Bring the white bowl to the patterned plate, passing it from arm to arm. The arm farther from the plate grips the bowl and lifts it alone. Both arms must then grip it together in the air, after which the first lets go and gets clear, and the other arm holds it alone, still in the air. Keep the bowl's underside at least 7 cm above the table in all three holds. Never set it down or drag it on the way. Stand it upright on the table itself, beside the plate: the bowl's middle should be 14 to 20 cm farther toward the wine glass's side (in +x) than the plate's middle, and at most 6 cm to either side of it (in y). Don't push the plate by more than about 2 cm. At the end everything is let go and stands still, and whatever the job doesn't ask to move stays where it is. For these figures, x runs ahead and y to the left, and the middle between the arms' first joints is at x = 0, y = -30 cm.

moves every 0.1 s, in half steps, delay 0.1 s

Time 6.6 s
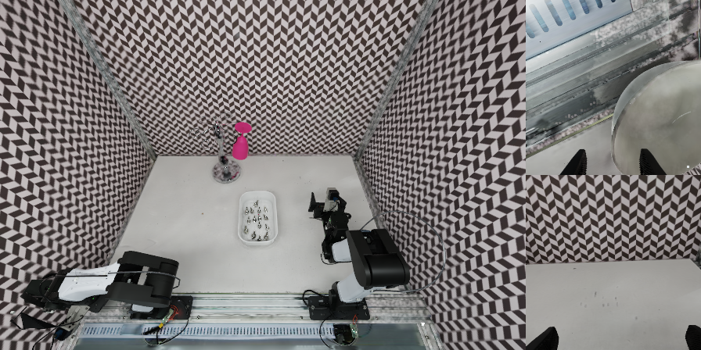C550 R564681377502507600600501498092 L365704288476596515410473534038

L490528505500498503494
L493528505500498503494
L495528506
L496528504
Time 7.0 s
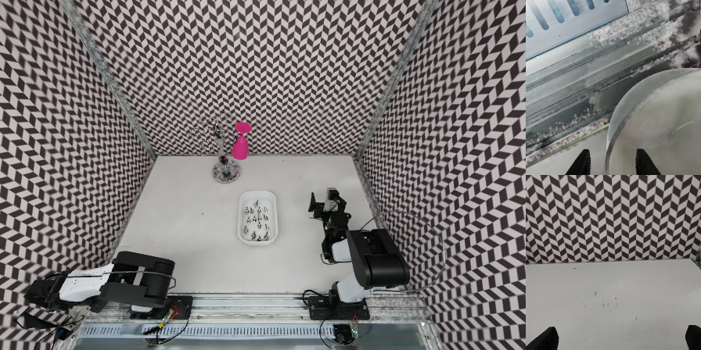C550 R564681377502507600600501498092 L363707289475596515410471534033

L499522504
L500518503
L503514503
L504514501
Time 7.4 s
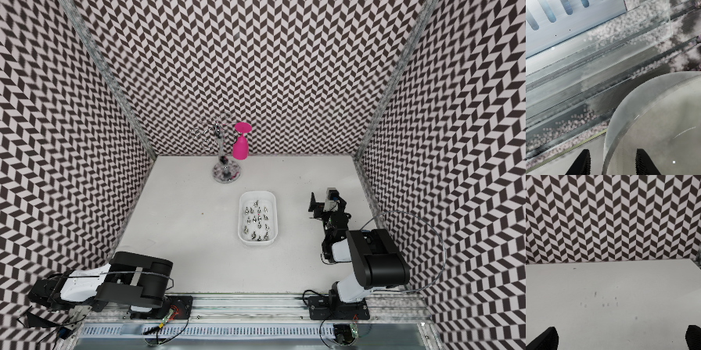C550 R564681377502507600600501498092 L362708289474595515411470534033

L507514501
L507514501
L506510500
L501504499
